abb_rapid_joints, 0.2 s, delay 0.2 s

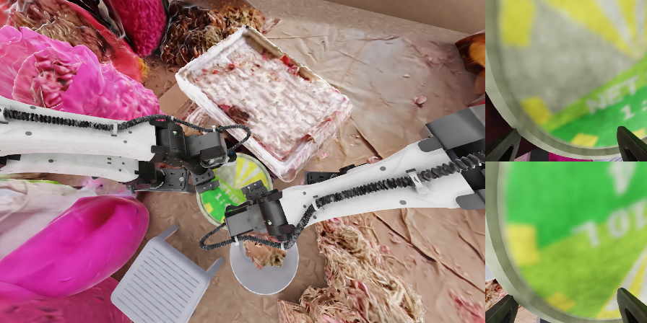R joints 110 99 51 -40 8 -7, -72 -40 350, 12 8 -99, 89 44 14, 94. L joints -76 71 28 -41 10 -10, 17 127 357, -14 -14 -98, -90 -39 18, 94. Camera -82 1 896, 27 2 -96, 3 -100 -2
T_ROB_R: MoveAbsJ [109.8,98.5,50.7,-40.0,7.8,-7.1], vmax, fine, tool0;
T_ROB_R: g_MoveTo 94.0;
T_ROB_L: MoveAbsJ [-75.8,71.2,27.9,-40.5,9.6,-10.0], vmax, fine, tool0;
T_ROB_L: g_MoveTo 94.0;

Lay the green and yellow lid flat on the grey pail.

T_ROB_R: MoveAbsJ [121.6,96.7,55.1,-44.0,15.2,5.5], vmax, fine, tool0;
T_ROB_R: g_MoveTo 93.8;
T_ROB_L: MoveAbsJ [-98.7,71.5,33.9,-35.0,9.5,-35.4], vmax, fine, tool0;
